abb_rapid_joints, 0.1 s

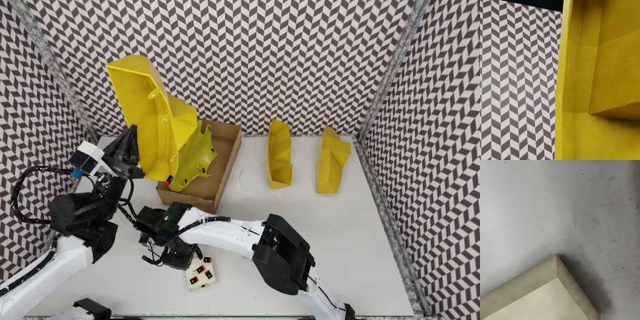R joints 67 125 107 -66 2 -9, 178 103 83, 6 7 -100, 97 -25 4, 13. L joints -22 61 38 64 7 2, 298 168 470, 67 -39 64, -43 -90 -9, 3. Camera -117 -60 870, 64 1 -77, 0 -100 0
T_ROB_R: MoveAbsJ [66.6,124.8,106.7,-66.1,2.2,-9.2], vmax, fine, tool0;
T_ROB_R: g_MoveTo 13.3;
T_ROB_L: MoveAbsJ [-22.3,61.2,37.7,64.1,6.6,2.3], vmax, fine, tool0;
T_ROB_L: g_MoveTo 2.9;

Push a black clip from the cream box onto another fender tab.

T_ROB_R: MoveAbsJ [69.1,112.4,99.3,-60.5,9.9,-15.9], vmax, fine, tool0;
T_ROB_R: g_MoveTo 0.0;
T_ROB_L: g_MoveTo 0.0;
